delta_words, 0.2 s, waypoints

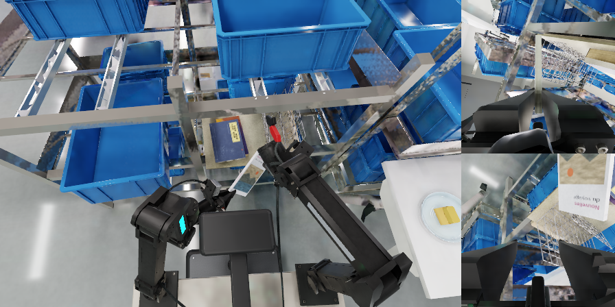R 168 747 254, 19 91 38, -74 -12 66, 47. L 10 895 222, 81 19 56, -59 39 71, 8. Camera 979, 0 92 38, 100 0 0

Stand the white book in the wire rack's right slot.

R left 22 down 14 away 7 tipnear 14 cw 11 tipleft 3 close 1 L right 4 near 29 tipaway 11 cw 9 tipleft 8 close 8
